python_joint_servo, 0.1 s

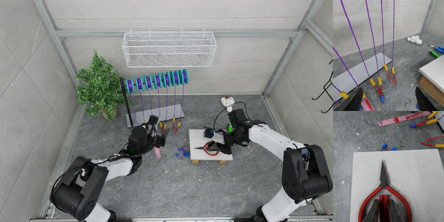R joints 12 96 63 -42 -37 -68, 310 -137 103, 7 63 -77, 99 -10 1, 15. L joints -27 89 34 40 5 1, 385 92 162, 82 -51 -26, -53 -85 1, 79. Camera -120 71 895, 64 -1 -77, -1 -100 0
right.servo_j([0.202, 1.675, 1.092, -0.735, -0.649, -1.188])
right.gripper.move(0.015)
left.servo_j([-0.474, 1.558, 0.597, 0.703, 0.081, 0.017])
left.gripper.move(0.079)

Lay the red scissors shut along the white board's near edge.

right.servo_j([0.199, 1.665, 1.092, -0.763, -0.633, -1.185])
right.gripper.move(0.029)
left.gripper.move(0.080)
